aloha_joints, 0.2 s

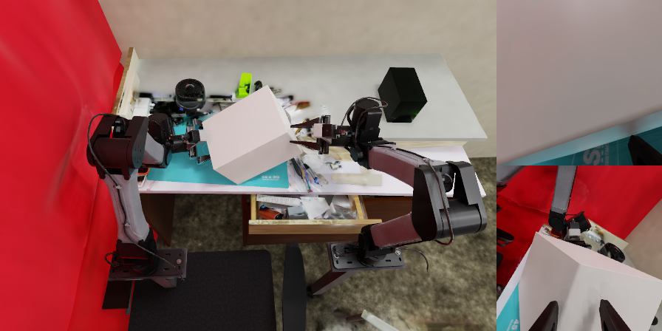R joints 7 79 37 23 -74 -51, 284 -108 208, 14 99 -8, 85 -8 52, 38. L joints -5 119 45 50 73 49, 369 122 68, 18 -97 -14, -90 -11 -41, 92. Camera -191 45 861, 50 -3 -86, -4 -100 1
[-0.086, 2.072, 0.783, 0.866, 1.267, 0.850, 1.00, 0.114, 1.384, 0.639, 0.399, -1.290, -0.896, 0.41]

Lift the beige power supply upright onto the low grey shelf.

[-0.131, 2.064, 0.806, 0.960, 1.267, 0.829, 0.99, 0.071, 1.404, 0.619, 0.374, -1.311, -0.851, 0.40]
